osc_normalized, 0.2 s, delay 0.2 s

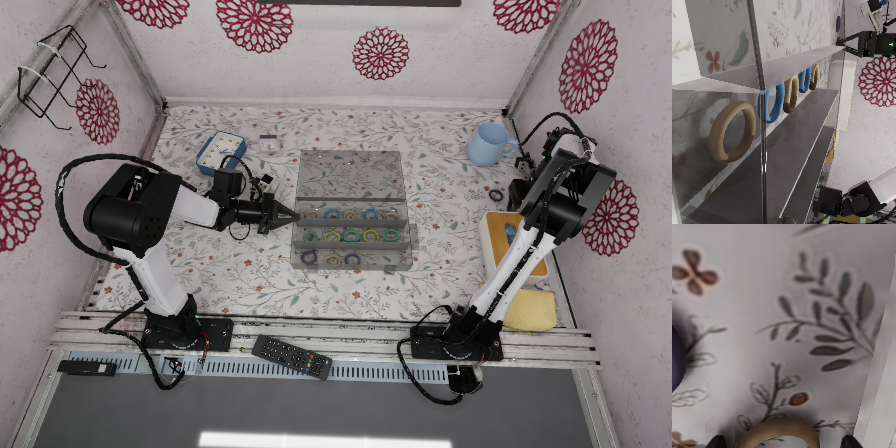R 365 -528 13, -3 1 -100, 1 -100 -1, 50. L 292 81 54, 11 -94 -33, 3 -33 94, 0. Camera -178 -43 831, 50 2 -86, 3 -100 0

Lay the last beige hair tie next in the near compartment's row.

[-0.003, -0.003, 0.103, 0.002, -0.002, -0.001, 0.50, 0.000, 0.000, 0.000, 0.000, 0.000, 0.000, 1.00]
